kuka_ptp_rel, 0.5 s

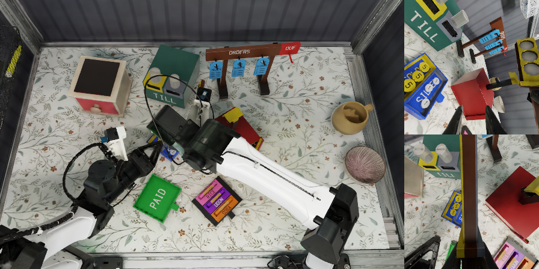R joints 54 109 105 -62 26 62, 314 16 216, 56 5 -82, -17 -97 -18, 18. L joints -26 77 14 51 14 -60, 307 114 140, 75 -63 -21, -15 -47 87, 24. Camera 1 2 928, 40 -1 -92, -1 -100 1

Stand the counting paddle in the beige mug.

R: PTP_REL {A1 -1.22, A2 -9.63, A3 -7.99, A4 -2.12, A5 2.91, A6 -7.24}
R: GRIP(0.0)
L: PTP_REL {A1 3.63, A2 2.35, A3 6.54, A4 -11.85, A5 4.97, A6 11.08}
L: GRIP(23.7)
